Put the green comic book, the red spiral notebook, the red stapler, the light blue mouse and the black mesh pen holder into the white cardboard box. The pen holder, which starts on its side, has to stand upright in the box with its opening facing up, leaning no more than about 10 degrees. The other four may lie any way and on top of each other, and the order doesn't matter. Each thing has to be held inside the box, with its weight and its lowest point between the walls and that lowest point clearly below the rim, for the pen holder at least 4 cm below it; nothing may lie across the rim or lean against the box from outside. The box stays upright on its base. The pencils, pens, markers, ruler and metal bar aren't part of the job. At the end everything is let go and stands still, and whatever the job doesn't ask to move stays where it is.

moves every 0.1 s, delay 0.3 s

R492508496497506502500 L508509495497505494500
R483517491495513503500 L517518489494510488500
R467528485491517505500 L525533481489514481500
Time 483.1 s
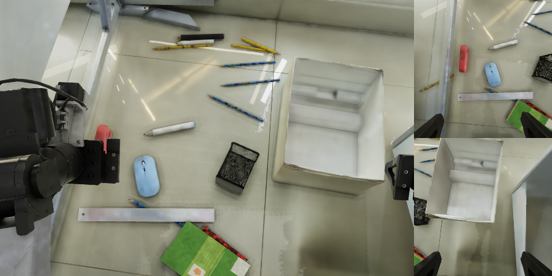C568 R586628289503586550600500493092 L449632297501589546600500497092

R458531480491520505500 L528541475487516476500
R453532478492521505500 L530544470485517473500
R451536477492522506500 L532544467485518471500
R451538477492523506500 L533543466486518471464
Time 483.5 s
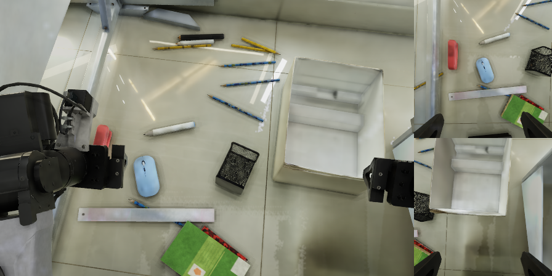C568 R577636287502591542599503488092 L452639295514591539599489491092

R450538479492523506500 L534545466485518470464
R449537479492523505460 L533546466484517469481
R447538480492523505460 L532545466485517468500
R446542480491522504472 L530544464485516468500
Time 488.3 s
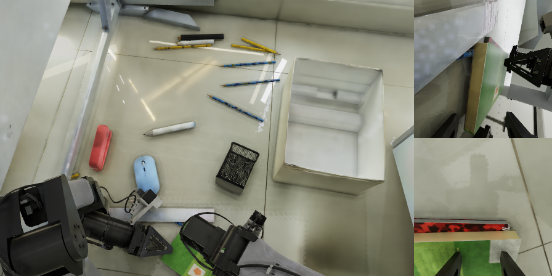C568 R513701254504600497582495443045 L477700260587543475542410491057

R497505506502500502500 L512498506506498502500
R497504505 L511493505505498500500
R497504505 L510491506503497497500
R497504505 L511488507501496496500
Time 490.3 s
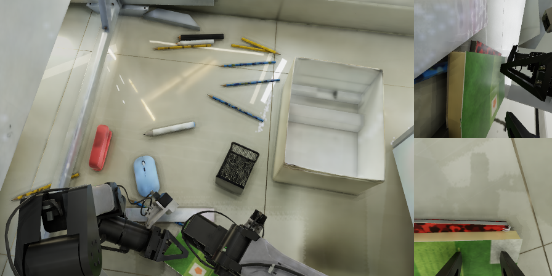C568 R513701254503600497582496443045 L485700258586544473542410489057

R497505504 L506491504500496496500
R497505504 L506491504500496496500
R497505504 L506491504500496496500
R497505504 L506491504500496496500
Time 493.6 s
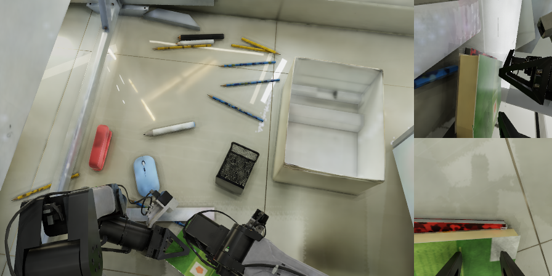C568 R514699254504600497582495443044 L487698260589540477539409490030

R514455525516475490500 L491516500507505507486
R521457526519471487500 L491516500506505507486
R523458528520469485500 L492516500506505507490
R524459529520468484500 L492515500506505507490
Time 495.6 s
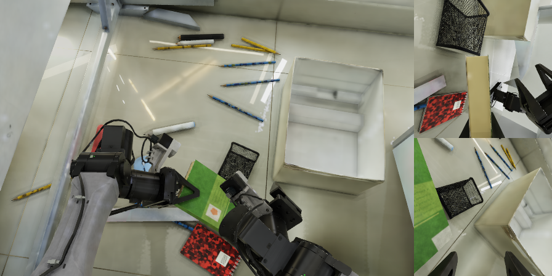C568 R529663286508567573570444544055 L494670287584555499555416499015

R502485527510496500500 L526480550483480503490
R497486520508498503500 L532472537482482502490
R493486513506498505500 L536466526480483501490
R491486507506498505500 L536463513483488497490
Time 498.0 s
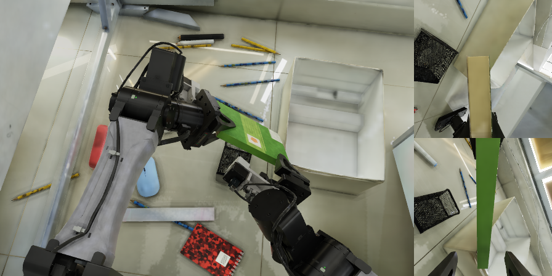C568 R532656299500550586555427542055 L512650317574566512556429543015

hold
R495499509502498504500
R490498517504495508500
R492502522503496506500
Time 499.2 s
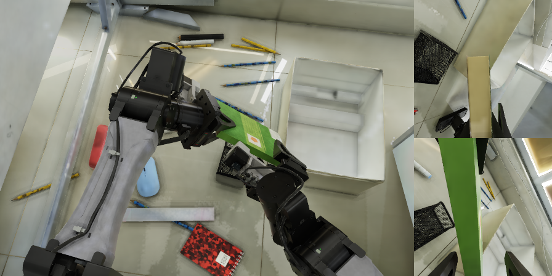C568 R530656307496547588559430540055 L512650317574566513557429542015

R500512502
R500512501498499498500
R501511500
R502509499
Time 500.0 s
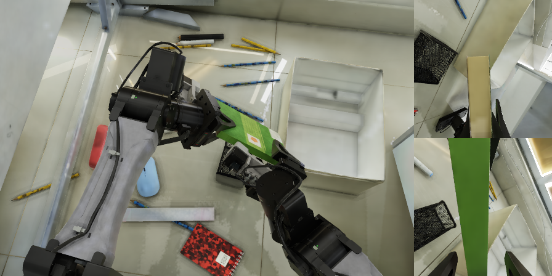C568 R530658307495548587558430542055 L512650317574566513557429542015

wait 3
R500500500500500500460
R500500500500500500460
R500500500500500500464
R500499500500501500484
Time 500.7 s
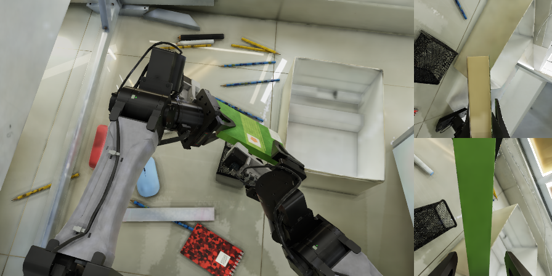C568 R530659307496549587557430542046 L512650317574566513557429542015

R500500500500501500485
R500500500500501500485
R501499500500501500485
L500500500499499500536
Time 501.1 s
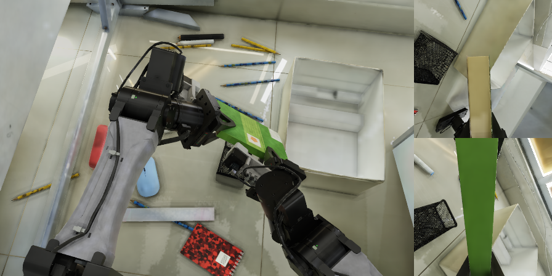C568 R530659307495549587557430542015 L512650317574566513557429542015

L500500500499499500536
L500500499499500500527
R501497500
R501495501
R501495501
R501495501
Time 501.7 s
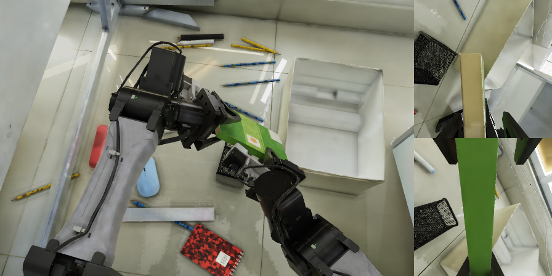C568 R530660307496550587557430543015 L512650317574566513557429541049

R501495500 L489493492497501501500
R501496501 L478486485495503501500
R501496501 L464472486498503501500
R501496501 L452462490502502501500
R500489505501497498490 L442461494511501504500
R499482509501494496490 L438463495519500507500
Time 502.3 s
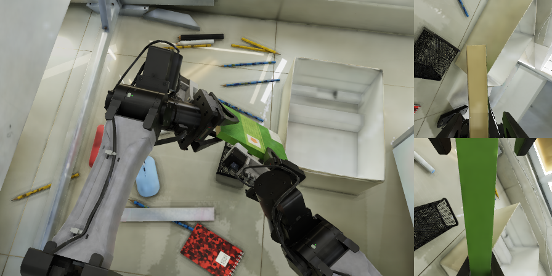C568 R530660307496550587557430543015 L509647316574567511557430542050

R504470517502492494490 L440470493526498511500
R507460524503490494490 L443469492532497513500
R521462529502490492490 L447471491535497515500
R531469531500490491490 L448478496535496516500
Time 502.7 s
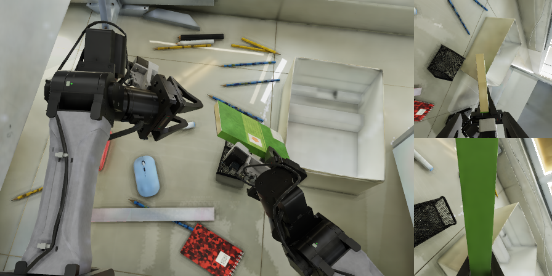C568 R531659308497550586555429543015 L490636318571567523558426536050

R542482531497491489490 L448485501534495517500
R546491531495491488490 L448486503534495517500
R547499531494491488490 L452486503532495517500
R547502530494491488490 L457484502530495516500
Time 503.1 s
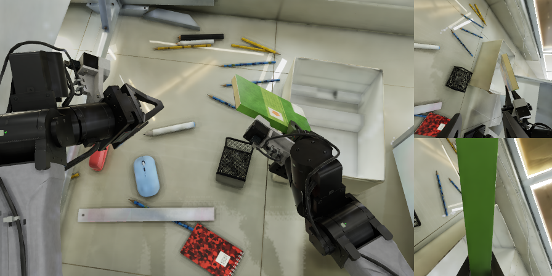C568 R543647318500547588551424540015 L474626314562562548564425516050

R547505530495491488490 L467487500524496513500
R547505531496490489490 L473491499519497510500
R542509530496490489490 L484493500513499507500
R536511529496490490490 L491494502509500505500
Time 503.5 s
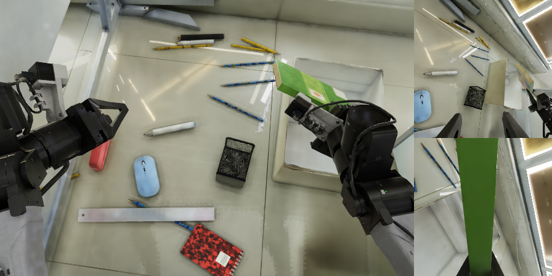C568 R565646328509552585544421544015 L459624313549555568572431503050

R523514524497490492490 L497494503507501504500
R513514521498491494490 L497496502505501503500
R503506516500491497490 L498497501505501503500
R497496515503492498490 L498497500504501503500
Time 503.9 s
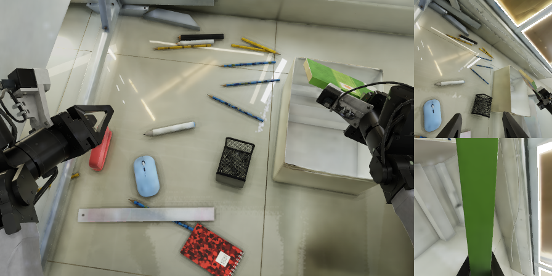C568 R583652335515558580535421550015 L454623312545550574575434499050

R494489514505492500490 L498497500504501502500
R494487513506493500490 L498497500503500502500
R494488513506493501490 L498499500
R494488513506494501490
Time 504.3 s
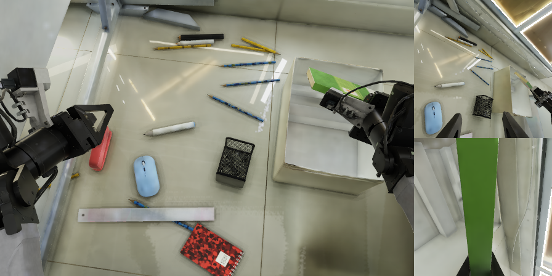C568 R586658336516562577531423556015 L454623312545549575576436497050

R495489511505495501490
R496493508504496501490
R498497504
hold
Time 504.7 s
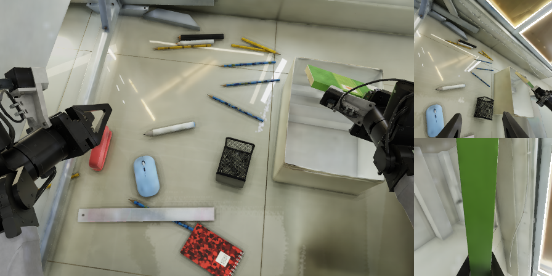C568 R586656338513560579529421554015 L454622312544548576577437495050

hold
R500502499
hold
hold
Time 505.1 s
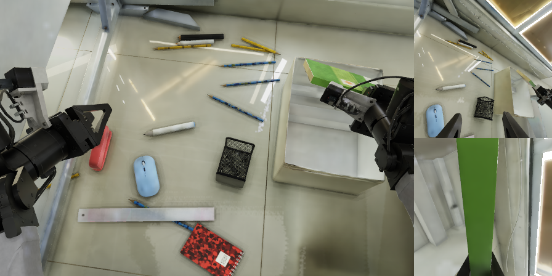C568 R585654340510557581528420553015 L454622312544548576577437495050

R500502499
R500502499
R500502499
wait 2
R499507500500505506490
R498513502502508512490
R500529502500509512490
R503545501497508509490
R504554502492502499490
R504553504490497491490
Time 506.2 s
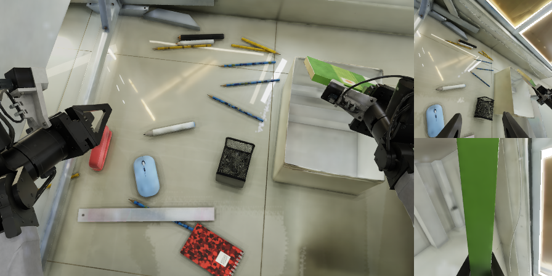C568 R585655341510556582534421550015 L454622312544548576577437495050

R504535504493493485490
R503520503495489483490
R503509503498488482490
R502506506499488482490
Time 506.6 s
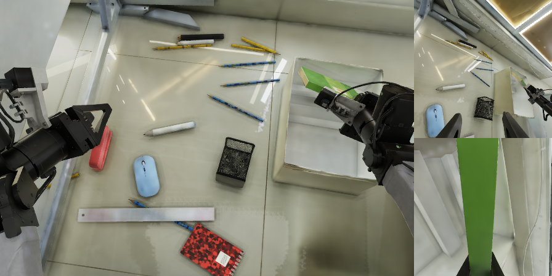C568 R585669342510562578535425556015 L454622312544548576577437495050

R504516510500492486490
R505526513500495490490
R505531512499498494490
R505532509499500497490
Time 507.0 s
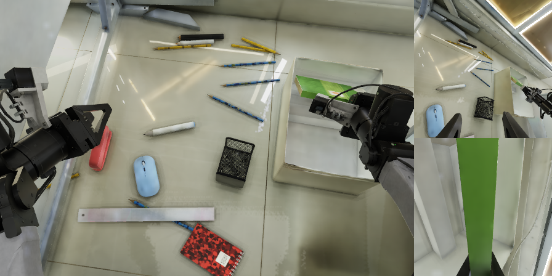C568 R585672344510562578517422560015 L454622312544548576577437495050

R504527505499501498490
R504523502498501499490
R503517499
R503512497
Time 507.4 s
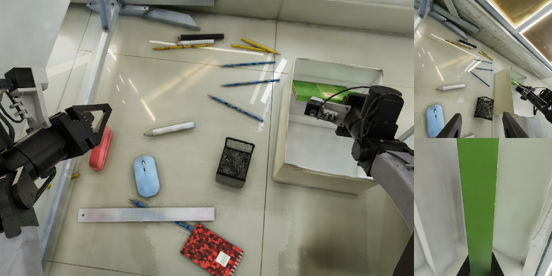C568 R586681349510562578511422561015 L454622312544548576577437495050

R503508496
R503507496
R503507496
R503507496
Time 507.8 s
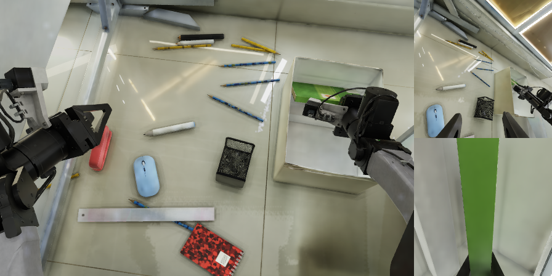C568 R586684350510563577511422562015 L454622312544548576577437495050

R503507496
R502507496
R502506497
R501505497
R500503498
R500502499
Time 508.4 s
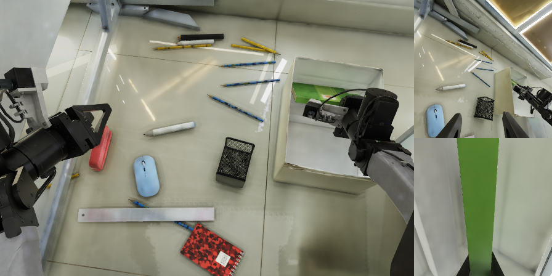C568 R587685349511562577511422561015 L454622312544548576577437495050

hold
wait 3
R499501499500500500535
R499501499500500500535
R499501499500500500527
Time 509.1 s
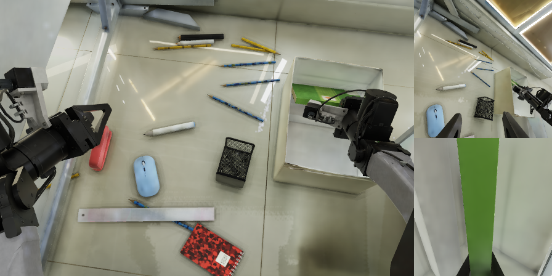C568 R587685349511563577511422562015 L454622312544548576577437495050

R499502498
R499502498
R499502498
hold
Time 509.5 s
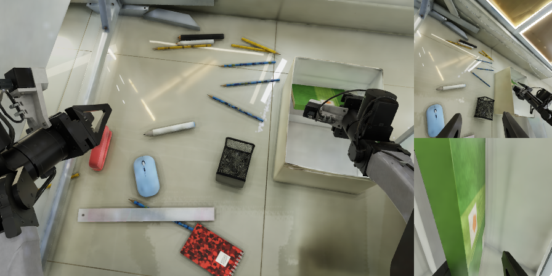C568 R587685349511562578511422561049 L454622312544548576577437495050

R498506491496500501500
R497512483492500501500
R494512470486500502500
R492510459482500503500
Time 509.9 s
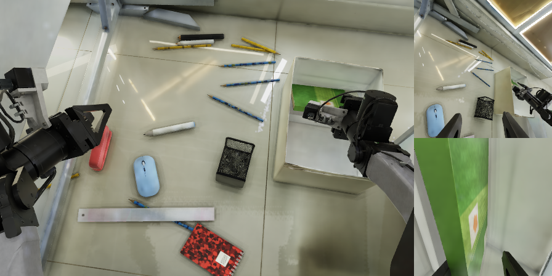C568 R587686349511563577511422562050 L454622312544548576577437495050

R493493459485500503500
R494478463490501503500
R488466466491505507500
R481464465490508511500
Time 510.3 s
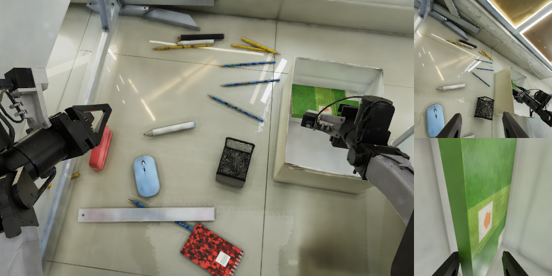C568 R586690342510571570511429570050 L454622312544548576577437495050

R467459466489513514500
R452450470491515516500
R439447473492517518500
R437451471492519519500
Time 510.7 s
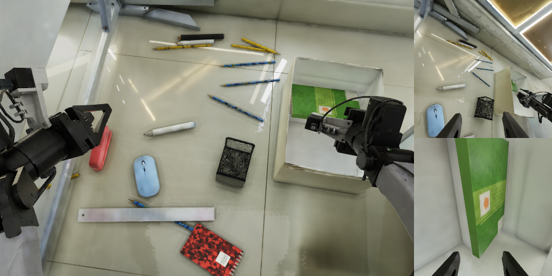C568 R584681335510575566519434572050 L454622312544548576577437495050

R436461470492520519500
R436468469491521518500
R434481470491522518538
R433491473491523518538
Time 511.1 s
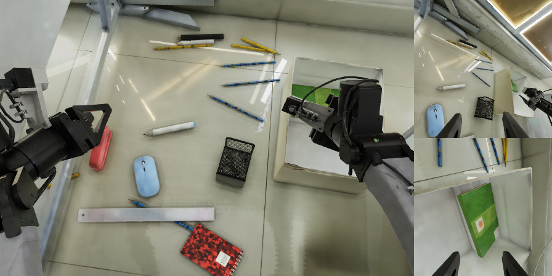C568 R563665332505577564537439571050 L454622312544548576577437495050

R433513473489523517519
R435527473487523516500
R436531473487523515500
R437528475489524515500
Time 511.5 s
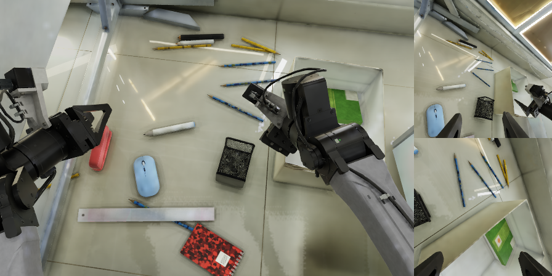C568 R537656327498578562557450565087 L454622312544548576577437495050

R437525477491524515500
R438527476491523514500
R439528475491523513500
R440530475491522512500
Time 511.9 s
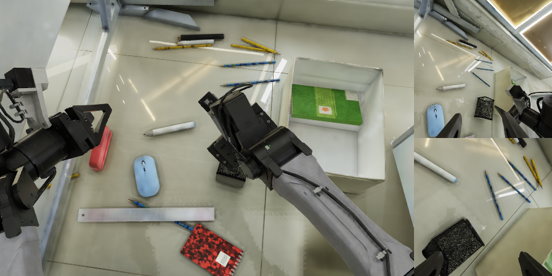C568 R513667320495584554574467558087 L454622312544548576577437495050

R440531474490522511500
R441531474490522511500
R444531475490521509500
R448531474489519507500
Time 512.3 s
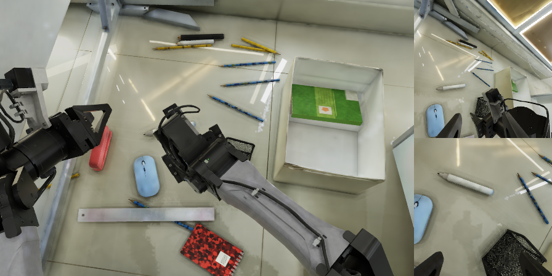C568 R489677314490587549587484546087 L454622312544548576577437495050

R456528479490516505500
R464526483490513504500
R483527488492508500500
R497529491493504497500
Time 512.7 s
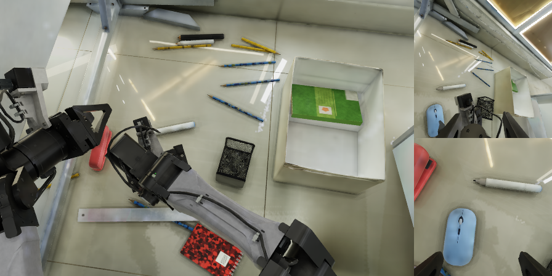C568 R467686309486588546595499531087 L454622312544548576577437495050

R506523491494502495500
R505516491495501495500
R505512491495500496500
R505511491495500496500
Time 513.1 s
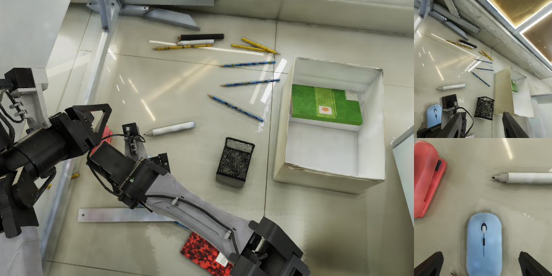C568 R459693308486589544597504524087 L454622312544548576577437495050

R505510491496499496500
R505510491496499496500
R505509492496499496500
R505509492496499496500
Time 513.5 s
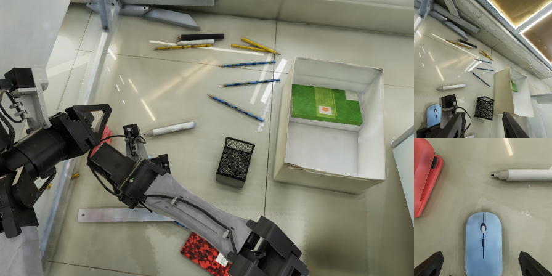C568 R459694308486589544597504523087 L454622312544548576577437495050

R504506493497500497500
R502502495
R500498497
R499496499
R499496501
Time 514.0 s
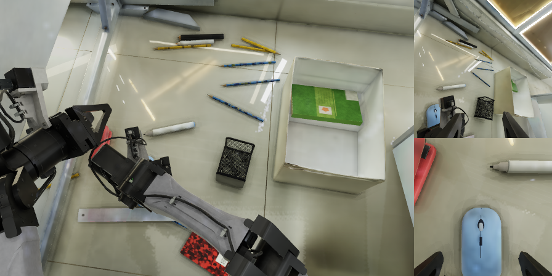C568 R460697306489591541597502523087 L454622312544548576577437495050

R499496501
R499496502
R499496502
R499496502
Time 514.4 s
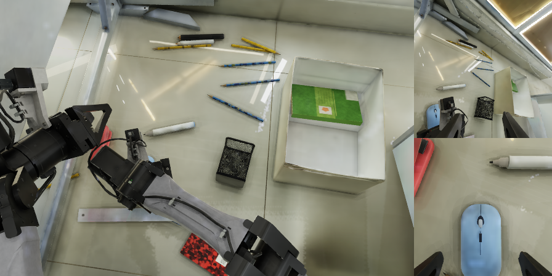C568 R460697306489591540597501523087 L454622312544548576577437495050

R499496502
R499497502
R499497501
R499497501
R500498501
R500498501
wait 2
R500505502499500499500
R499511503
R499516504499500498500
R501525504498500496500
R502529504497500495500
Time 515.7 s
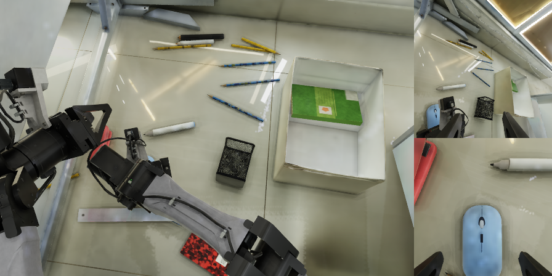C568 R459696306488590541597502523087 L454622312544548576577437495050

R503526504497500496500
R503521503498500497500
R503518502498499497500
R502516502498499497500
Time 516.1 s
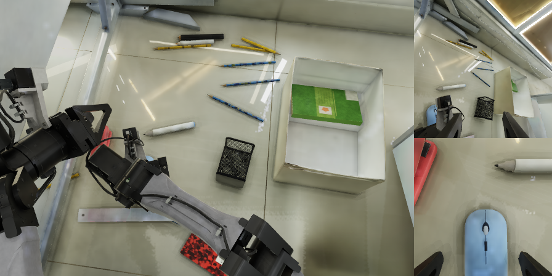C568 R458699307489591541597502523087 L454622312544548576577437495050

R503515501498499497500
R503514501498499497500
R504513500498499497500
R504513500498499497500
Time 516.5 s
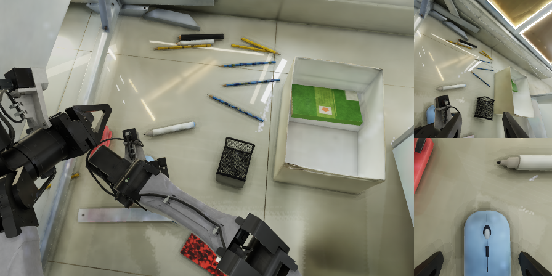C568 R458701307489591540597501523087 L454622312544548576577437495050

R504513500498499497500
R504512500498499498500
R503507500
R503503501
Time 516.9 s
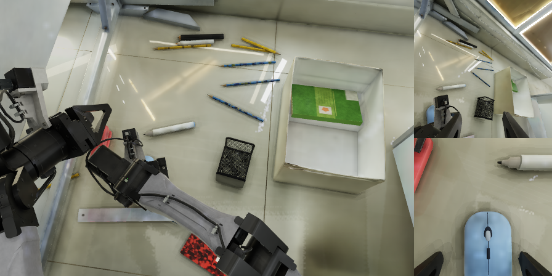C568 R457702307490591540597501523087 L454622312544548576577437495050

R503502501
R503501501
R502502500
R502502499
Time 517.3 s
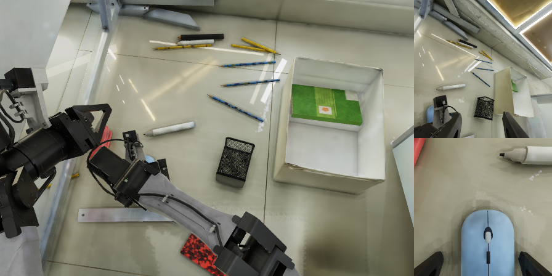C568 R458704307490592539597500524087 L454622312544548576577437495050

R502501498
R501501499
hold
R499497501
